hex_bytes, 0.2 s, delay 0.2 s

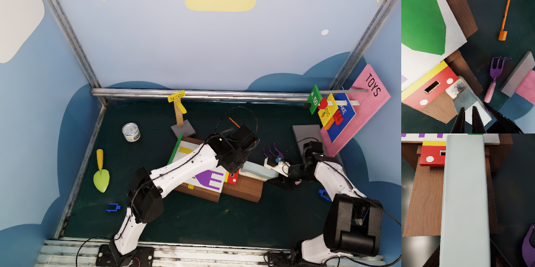R 260 867 383, -67 71 22, 29 -1 96, 44. L 135 799 417, 34 88 32, 64 -47 61, 10. Camera 963, -1 83 56, 100 1 0

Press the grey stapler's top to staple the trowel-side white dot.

82D7FA8548128167F1AF28017F9805800800800E52
